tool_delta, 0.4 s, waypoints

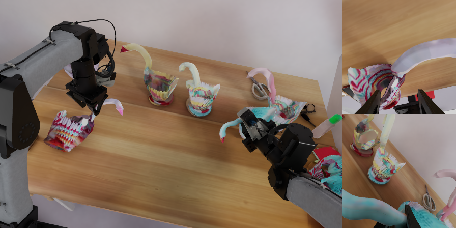R 286 550 377, -31 29 90, 72 -55 43, 21. L -197 587 410, -4 99 -15, 86 -4 -50, 53. Camera 715, 8 82 57, 99 -10 0

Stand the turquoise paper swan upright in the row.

R491509540493489511498 L500500500500500500501
